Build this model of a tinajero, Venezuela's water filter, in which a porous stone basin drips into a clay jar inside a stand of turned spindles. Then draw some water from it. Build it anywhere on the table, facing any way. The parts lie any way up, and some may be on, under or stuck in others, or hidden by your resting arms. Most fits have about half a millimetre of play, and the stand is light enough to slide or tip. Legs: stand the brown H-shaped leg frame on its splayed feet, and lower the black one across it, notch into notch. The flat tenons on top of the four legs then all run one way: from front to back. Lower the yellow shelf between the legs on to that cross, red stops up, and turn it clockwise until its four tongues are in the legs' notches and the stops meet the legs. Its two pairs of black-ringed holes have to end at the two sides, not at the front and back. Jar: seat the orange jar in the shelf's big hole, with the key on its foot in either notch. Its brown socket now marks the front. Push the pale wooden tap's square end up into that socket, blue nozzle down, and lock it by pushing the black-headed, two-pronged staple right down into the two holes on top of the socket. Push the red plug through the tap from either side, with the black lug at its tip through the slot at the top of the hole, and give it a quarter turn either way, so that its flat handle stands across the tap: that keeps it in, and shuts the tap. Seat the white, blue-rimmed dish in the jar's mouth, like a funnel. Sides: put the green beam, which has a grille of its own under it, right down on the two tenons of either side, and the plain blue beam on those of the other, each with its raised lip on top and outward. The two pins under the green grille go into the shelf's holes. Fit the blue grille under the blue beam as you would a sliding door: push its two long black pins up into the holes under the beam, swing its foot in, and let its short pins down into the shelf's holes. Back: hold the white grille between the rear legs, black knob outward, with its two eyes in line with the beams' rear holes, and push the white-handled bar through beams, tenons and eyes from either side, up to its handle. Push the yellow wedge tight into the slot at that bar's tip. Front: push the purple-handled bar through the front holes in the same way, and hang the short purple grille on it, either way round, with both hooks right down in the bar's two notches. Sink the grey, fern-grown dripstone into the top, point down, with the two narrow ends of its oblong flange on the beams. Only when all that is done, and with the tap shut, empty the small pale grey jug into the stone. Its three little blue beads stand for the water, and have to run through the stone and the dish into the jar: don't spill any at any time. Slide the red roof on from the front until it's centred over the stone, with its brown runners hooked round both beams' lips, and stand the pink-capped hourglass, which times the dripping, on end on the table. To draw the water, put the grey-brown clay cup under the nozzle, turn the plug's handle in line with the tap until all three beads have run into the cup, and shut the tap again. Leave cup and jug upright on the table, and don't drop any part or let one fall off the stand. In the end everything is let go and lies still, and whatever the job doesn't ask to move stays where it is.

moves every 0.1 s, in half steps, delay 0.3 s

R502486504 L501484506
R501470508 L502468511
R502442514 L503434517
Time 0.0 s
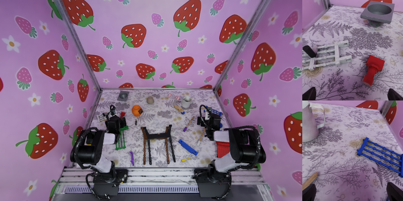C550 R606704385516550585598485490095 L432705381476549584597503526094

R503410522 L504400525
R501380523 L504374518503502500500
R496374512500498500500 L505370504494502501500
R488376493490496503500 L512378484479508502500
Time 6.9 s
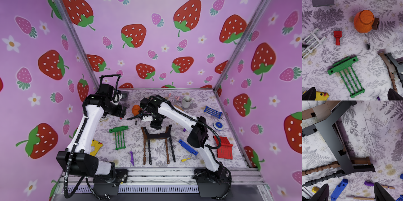C550 R511687355512599505521493598060 L449659364510591540597500475094

R484554478493472482500
R493544482493476482500
R499536487495478484500
R502532491495482486500
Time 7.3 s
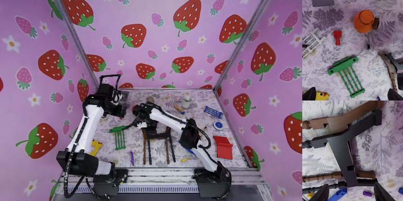C550 R504697351517598504506495600060 L449659364510591540597500475094

R509528492495484486500
R509524492495486486500
R508524493497488488500
R508526493497488488500
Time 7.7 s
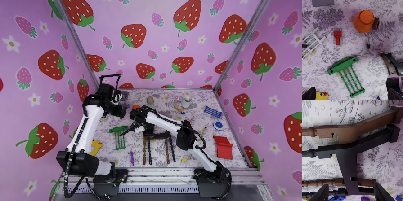C550 R501701349519598504499496600060 L449659365510591540597500475094

R509526492495488486500
R508524493497488488500
R511520496497490488500
R515516496497492488500
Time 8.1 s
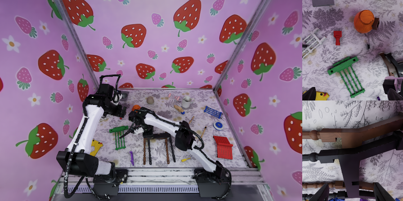C550 R500703348521598504495497600060 L449659365510591540597500475094

R516510499498492489500
R517510497497494490500
R517510497497494490500
R517510497497494490500
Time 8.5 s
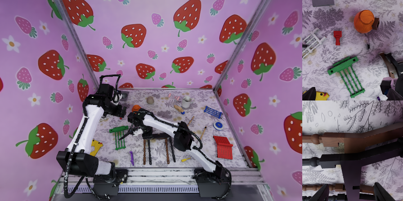C550 R499704348521598504493497600060 L449659365510591540597500475094

R517510497497496490500
R517510497497496490500
R516508495497498490500
R514506495496500492500
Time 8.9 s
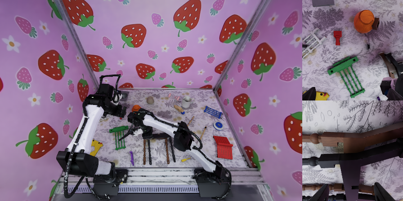C550 R499704348522597505491497600060 L449659365510591540597500475094

R512502494496500495500
R510498493
R509494494
R508492496
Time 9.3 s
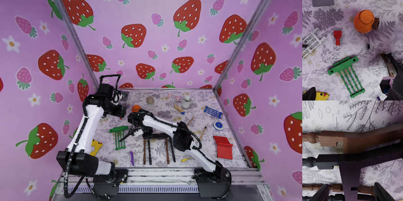C550 R500706348524597505490498599060 L449659365510591540597500475094

R505490496
R505492496
R505492496
R506492495
R507492498
R507492498
R513504499
R518512503498502496500
R516514502
R507510508
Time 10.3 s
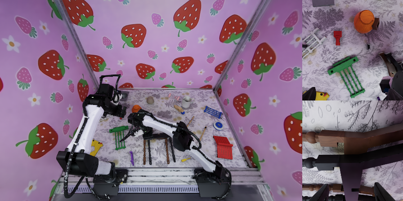C550 R501707348525597504490498599060 L449659365510591540597500475094

R504510511504502505500
R499512514505502506500
R486502519509502514500
R478500523511502518500
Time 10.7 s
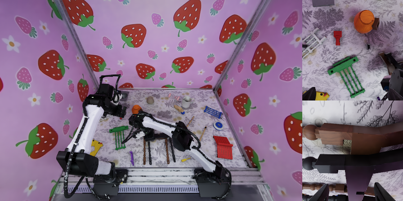C550 R506711345533595500490504599060 L449659365510591540597500475094

R475504524511502518500
R472510524511502518500
R471512523510500520500
R468510523512500521500
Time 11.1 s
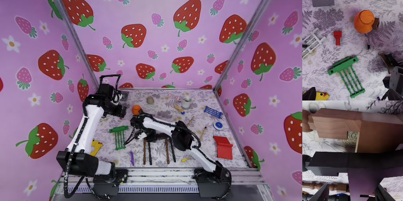C550 R508712345535594499490505599060 L449659365510591540597500475094

R465506524512500521500
R462500524512502524500
R459500525512502524500
R459500525512502524500
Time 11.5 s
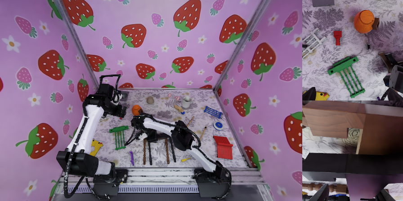C550 R510713345537593499490505599060 L449659365510591540597500475094

R459500525512502524500
R462500524512502521500
R465500524510500520500
R470504520508500516500
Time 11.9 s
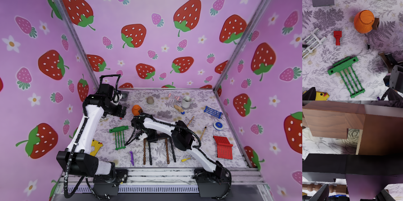C550 R509713345535594499490505599060 L449659365510591540597500475094

R477506515506500512500
R484506511504500508500
R492504504
R496502502
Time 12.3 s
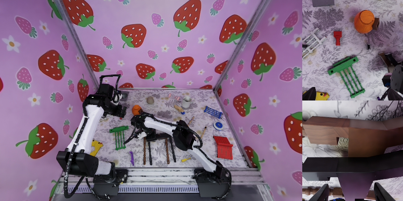C550 R506713347529596502491500600060 L449659365510591540597500475094

hold
hold
R501498498501500498460
R501498498501500498460
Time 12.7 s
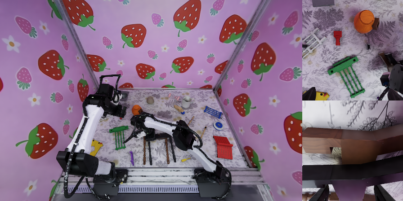C550 R505714348527596503491499600060 L449659365510591540597500475094

R501498498500500500460
R500498500501500498469
R500498500501500498469
R502498501501500498469
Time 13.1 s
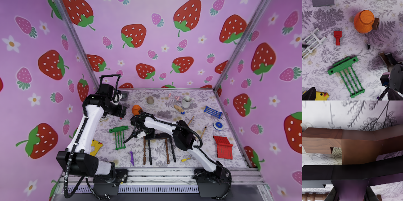C550 R505714348527596503491499600032 L449659365510591540597500475094

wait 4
R501482498
R503466500
R503446500
R508434499
R522430504496504499490
R538436508492510501490
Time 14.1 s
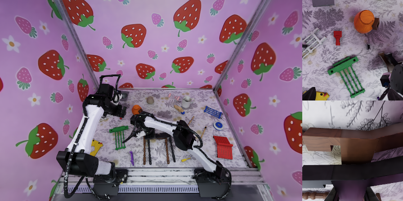C550 R503710349525597504491498600032 L449659365510591540597500475094

R549442511486520505490
R551436518486528512490
R540430520489534519490
R525432516489538524490
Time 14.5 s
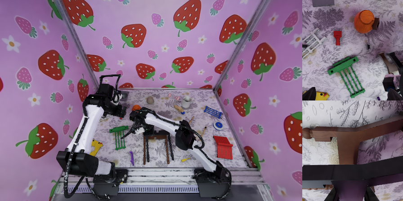C550 R503704351520598502495499600032 L449659365510591540597500475094

R514442515488540526490
R503450517489540529490
R497452525491542533490
R491448533496544536490
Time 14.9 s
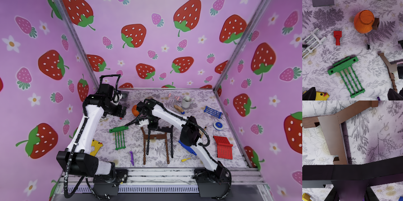C550 R508696357509600496512503599032 L449659365510591540597500475094

R483442540498544540490
R481442543499544542490
R481446546498544540490
R479448549499544542490
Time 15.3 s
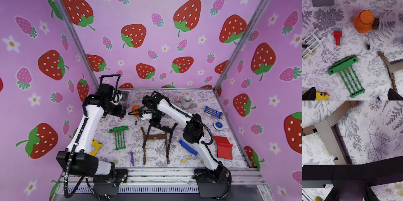C550 R509691362495600492532510594032 L449659365510591540597500475094

R478446553498544543490
R477440558500544544490
R479436559500544547490
R481434563500542547490
